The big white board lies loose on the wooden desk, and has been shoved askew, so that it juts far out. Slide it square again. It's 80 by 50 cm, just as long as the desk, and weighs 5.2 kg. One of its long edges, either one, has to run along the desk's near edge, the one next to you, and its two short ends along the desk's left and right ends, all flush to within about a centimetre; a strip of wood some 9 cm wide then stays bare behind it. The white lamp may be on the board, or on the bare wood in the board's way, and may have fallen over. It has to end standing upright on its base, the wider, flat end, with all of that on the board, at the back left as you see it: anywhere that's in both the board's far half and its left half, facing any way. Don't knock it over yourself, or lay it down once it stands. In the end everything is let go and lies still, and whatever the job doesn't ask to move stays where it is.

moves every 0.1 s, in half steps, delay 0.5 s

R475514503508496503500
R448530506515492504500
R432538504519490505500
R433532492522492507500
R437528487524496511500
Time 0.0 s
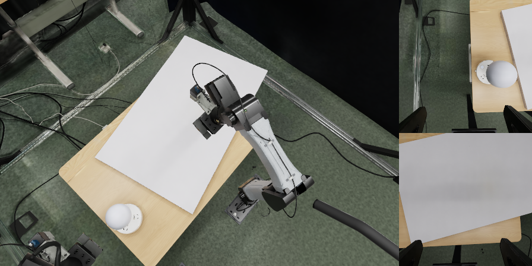C567 R505685341466587535567497574092 L416686236468588534569498572092

R441526482523498513500
R445526476522498514500
R445528470521498516500
R447526467519498517500
R452526461517498521494
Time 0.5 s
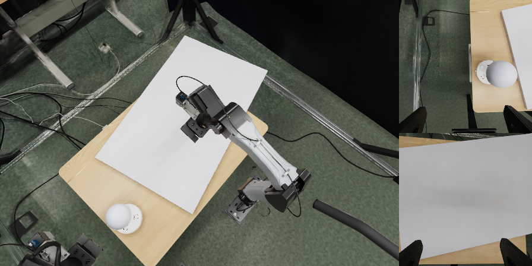C567 R492694342460582540560491579092 L416686236468588534569498572092

R457526455516498522494
R459524451516498522500
R464522448515500524500
R470524444511500526500
R475522443511500526500
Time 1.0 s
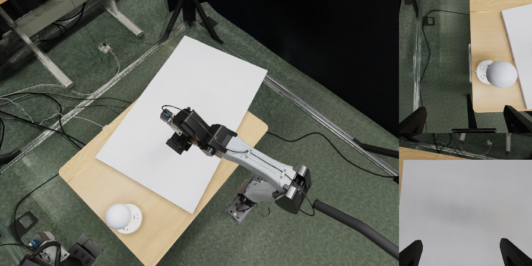C567 R476704335447570548555485582089 L416686236468588534569498572092

R478522443509502524500
R478526443507504523500
R478528443507506523500
R482532444506508522495
R484542445505510516495
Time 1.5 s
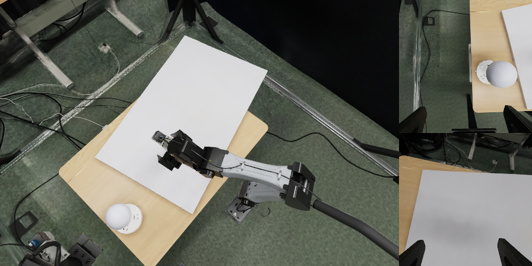C567 R466712323434557549551486585086 L416686236468588534569498572092

R486548446505512514500
R490544444505514514500
R495544444506514515500
R498542446506516515500
R502540444506514515495
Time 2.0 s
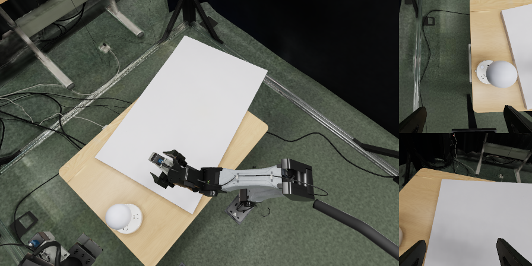C567 R460718309425544549550489586083 L416686236468588534569498572092

R504534442507512518495
R504530442505508519500
R496528442505504516500
R489526439503498515500
R485518443503496515500
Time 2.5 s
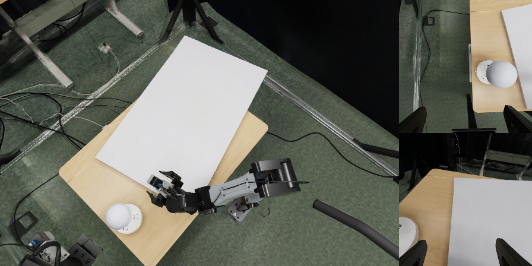C567 R456728294422535551551490585081 L416686236468588534569498572092

R475514441505490514494
R466510439506486512494
R460506440507482510500
R463496449506486509500
R468494450506484509500
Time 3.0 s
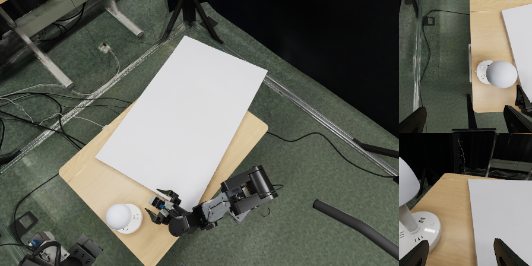C567 R453735279417524549550494587077 L416686236468588534569498572092

R470492450504484511500
R474496452503484510500
R477496455504486508500
R477494460502488507500
R479492461502488507500
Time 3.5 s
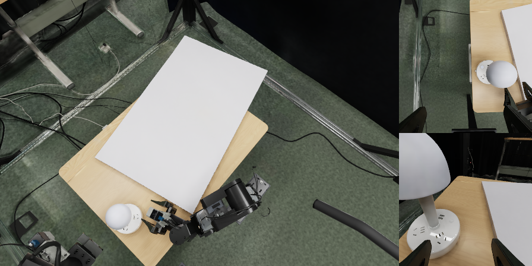C567 R448739270411517543543496590072 L416686236468588534569498572092

R479492464501488508500
R481492463501488508500
R481494463502488507500
R484492468500490507500
R487490475498492506500
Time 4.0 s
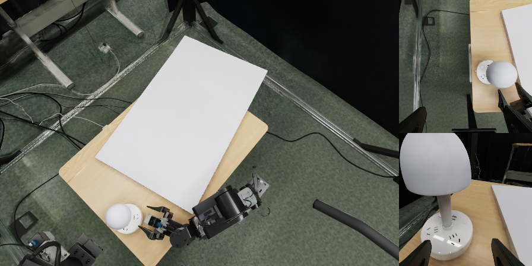C567 R446740265408513537537495593072 L416686236468588534569498572092

R489490479499494504500
R489488479499494504500
R489488479498496506500
R489488482498496506500
R492492484
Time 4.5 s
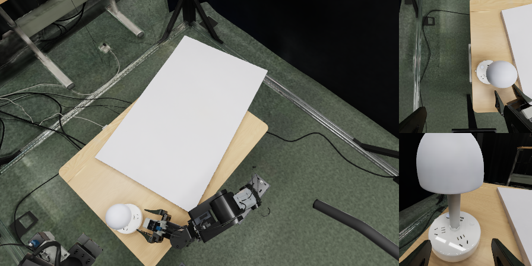C567 R444741262407510534534495594072 L416686236468588534569498572092

R496496492
R498498496
hold
hold
hold
R469496504
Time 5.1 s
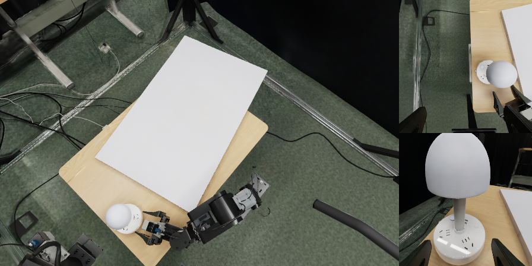C567 R443739260406509533532496595072 L416686236468588534569498572092

R441494508
R426496514501500498492
R425502529501500496492
R437506530501500496483
R445504526501500498486
R465506519501500498475
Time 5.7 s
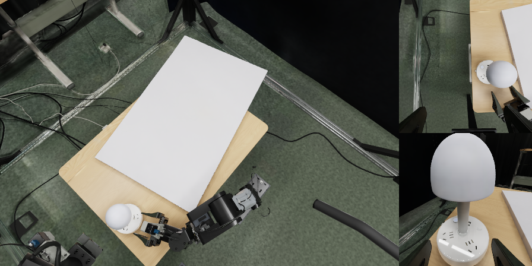C567 R441738258405508531531497595072 L416686236468588534569498572092

R482508514502500497481
R494510511501500496492
R495510506
R496508505
R495508504
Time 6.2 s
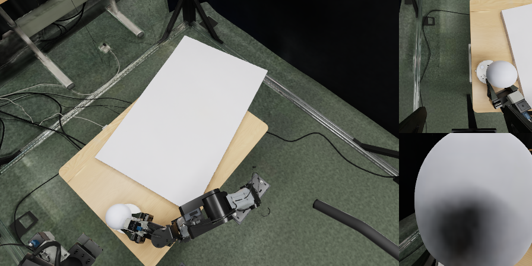C567 R426737261405507532532498595040 L416686236468588534569498572092

R496506502501498496481
R496504499501498498481
R498502496500496500491
R500504497500498500492
R500504497500498500492
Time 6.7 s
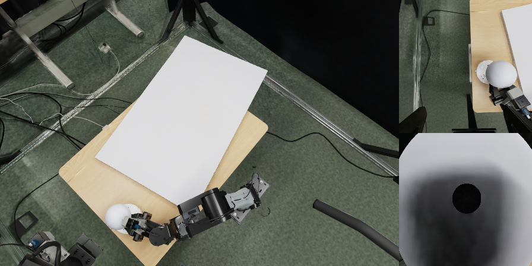C567 R426738263406508533533497594032 L416686236468588534569498572092

R500504497
R500504497500498500478
R500504497
hold
hold
hold
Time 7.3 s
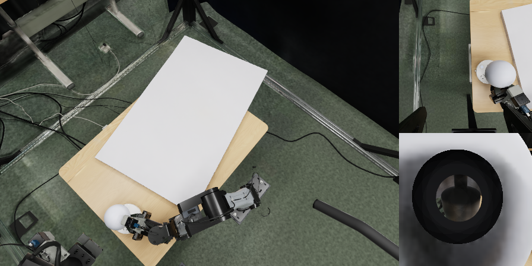C567 R426738264406508533533496594022 L416686236468588534569498572092

hold
hold
R503490500
R501478498
R501456498
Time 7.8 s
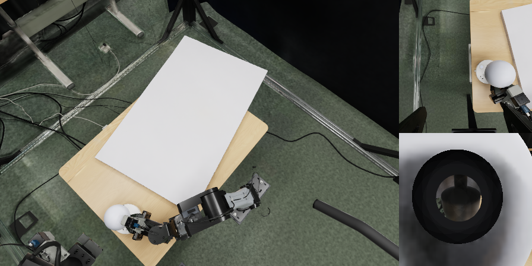C567 R425738263406508533532497595022 L416686236468588534569498572092

R501430498
R504434501
R505440504497502508490
R504442508496504512490
R506442509496506512490
R506442509496506512490
R506442509496506512490
R506444509495506514490
R504448511496508512490
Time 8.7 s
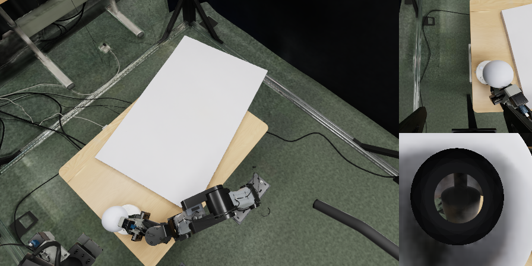C567 R425738262406513530529493595022 L416686236468588534569498572092

R504464511496508509490
R504482511498506506490
R504494508
R502500504
hold
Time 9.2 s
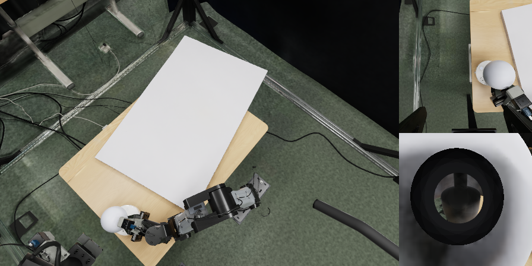C567 R425734262405512529528494596022 L416686236468588534569498572092

hold
hold
hold
hold
R489498527
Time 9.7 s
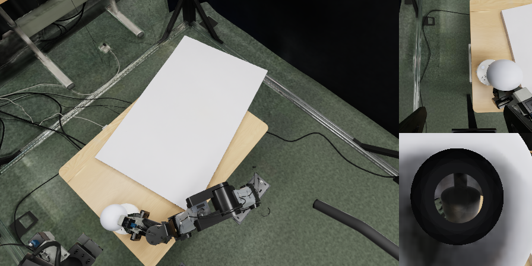C567 R425731263405509531531496595022 L416686236468588534569498572092

R479494554498502499490
R469490574
R473488562
R475484556498496503490
R472482557498492503490
R470480563498490503490
R474478553498494503490
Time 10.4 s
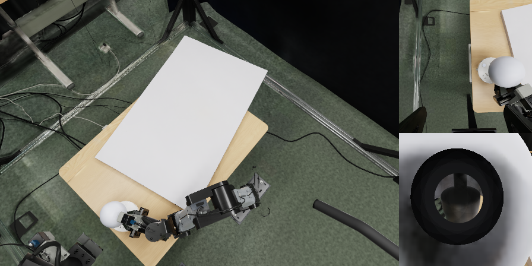C567 R424730268406509533532496595022 L416686236468588534569498572092

R477476553498494503490
R475476556499492502490
R472476567500490503490
R476474555499492504490
R476472555499492504490
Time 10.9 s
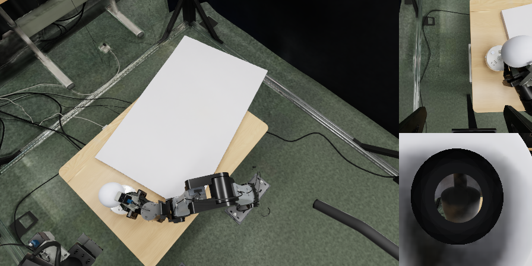C567 R421731284407511536536498593022 L416686236468588534569498572092

R476472557500490503490
R476470567502490504490
R480468555501494506490
R483468555502492507490
R485470559502490504490
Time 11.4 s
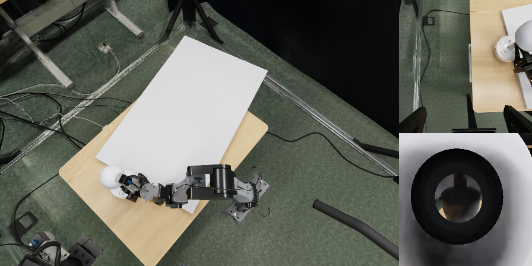C567 R420731299408513537538498593022 L416686236468588534569498572092

R487470570502490504490
R488470559504492505490
R492468557504492508490
R494470558502490507490
R495470569504490508490
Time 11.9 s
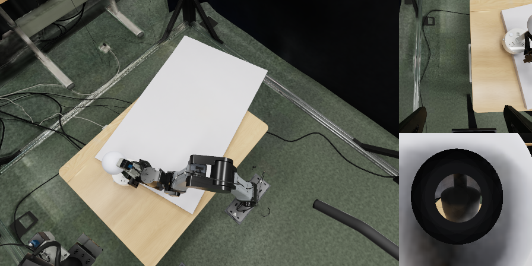C567 R419731312408514537537499593022 L416686236468588534569498572092

R494468558505492506490
R498480556505492506490
R500488550505490506490
R500494550504490505490
R500502550505492504490
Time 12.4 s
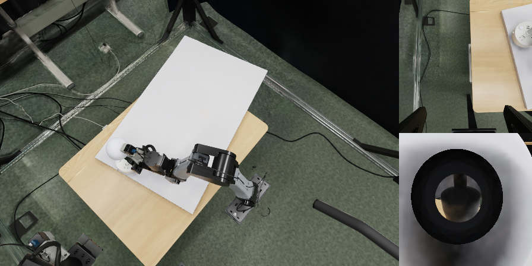C567 R421731326408515537538499593022 L416686236468588534569498572092

R494508531504492501490
R488520519503490500490
R488530513501490498490
R489534517501492498490
R491532518501494498490
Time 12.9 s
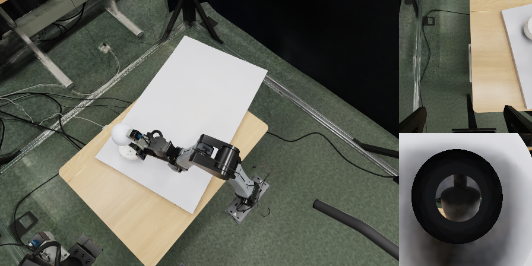C567 R425727339409511539539499592022 L416686236468588534569498572092

R489532514501494498490
R488532509501494498490
R488534506501494498490
R488536506500494497490
R490532507500494497490
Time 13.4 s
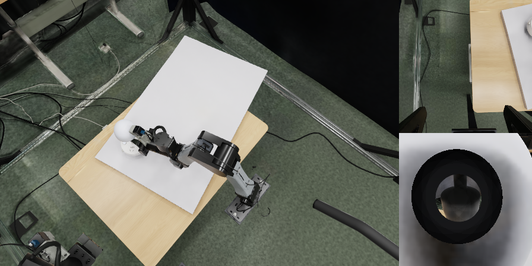C567 R426729343408509538538499593022 L416686236468588534569498572092

R490526507
R490520507
R490518507
R490518507
R490518507
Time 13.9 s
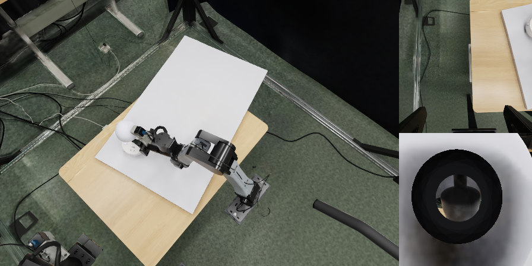C567 R426732343408509537537499593022 L416686236468588534569498572092

R491516506
R495510504
R497510500
R500510500
R500508500
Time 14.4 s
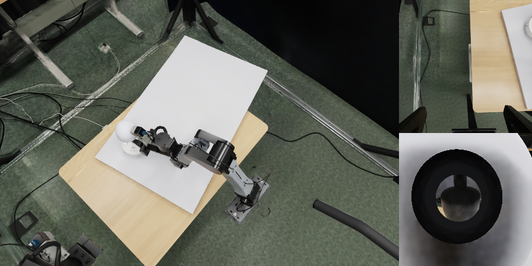C567 R426733344407509536536499593022 L416686236468588534569498572092

R501508498
R501508498
R501508498
R500508500
R501508498
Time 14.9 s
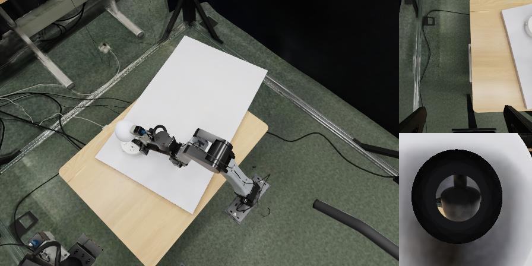C567 R425733344407508535535498594022 L416686236468588534569498572092

R500508500
R511508496500502497526 L512512514496504495495
R520508493500502497526 L525524527493508492495
R550508488500502497536 L533536535488510489491
R580512481497502498517 L539542535485508486493
R569504485495502496507 L525532519488502489500
R569482502496506502500 L522528514490500490494
R576470510495508504500 L523526513490502493494
R592478517493510502500 L529530517489504492500
R570482510493506502500 L522526511490502493500
R563484516492508504500 L520526510490502493493
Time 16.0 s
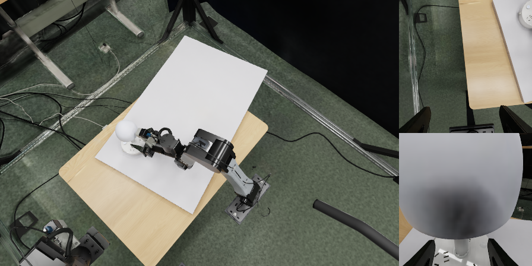C567 R431737343407511536536498593063 L421690242475591532575497567082

R567486524489510504500 L523528513489502494493
R579484538486516505500 L529530517488504493500
R561482526488512506500 L522524511489502494500
R557484524486510505500 L520524510489502494494
R563490526485512503500 L522526511489502494494
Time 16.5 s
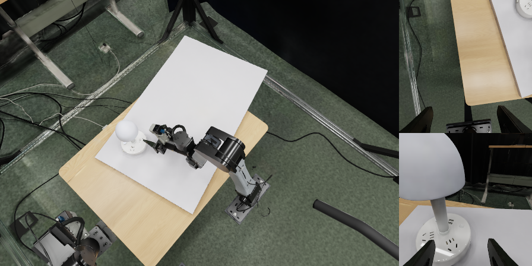C567 R444735348410511542542498591063 L425694246479593529577497564075

R577492538482516504500 L528530516488504493500
R557492524486512505500 L520526510489502494500
R558494519484512505500 L521526509489502494494
R568498519484514505500 L524526511489504494494
R583494530482518507500 L528530516488506493500
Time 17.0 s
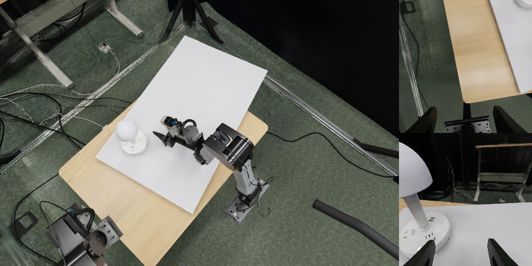C567 R456733357414512550551502586063 L430697249483595525579498561067

R562496517485512506500 L522526511489502494500
R562496512485512506500 L521526509488502496495
R567498511484514505500 L524526511490502497495
R584498519482518507500 L528530516488504496500
R563496510487514508500 L520526510490502497500
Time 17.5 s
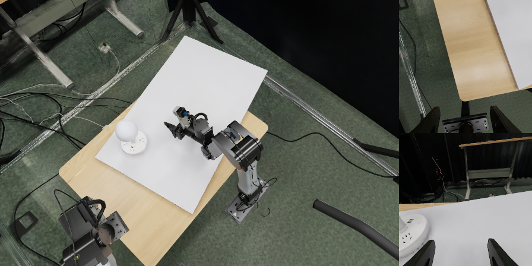C567 R468732367421514559561508579063 L434701253487597522582498557060

R562498507484512508505 L519524512490502497495
R567502508481514508505 L520526513491504496495
R582496517482518511500 L525528517489504494500
R560496508487514510500 L519524512491502496500
R553500513486512512500 L522524514492502497495
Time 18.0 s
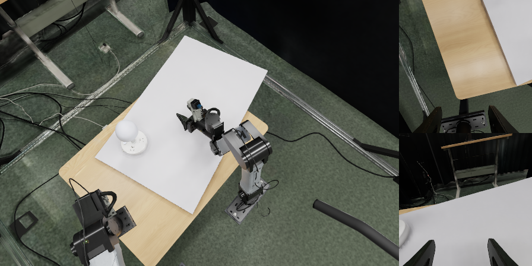C567 R482731376428515568570514570063 L439705256491598517585499553056

R554500521482512514500 L523526515492504497495
R565498537481516515500 L528530519491506496500
R544490528486510515500 L519526515492502497500
R534484538489508517500 L521526516492502497495
R532492547487508518500 L522526517492502497495
